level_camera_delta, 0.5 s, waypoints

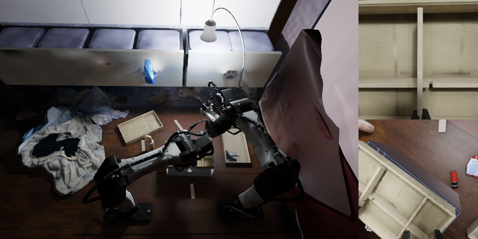R 145 722 418, -39 92 10, 80 28 53, 21. L 35 788 322, -3 95 31, 100 3 -1, 3. Camera 943, 2 83 56, 100 -2 0

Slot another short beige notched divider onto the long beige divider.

R500500500500500500501 L505501506501499499497
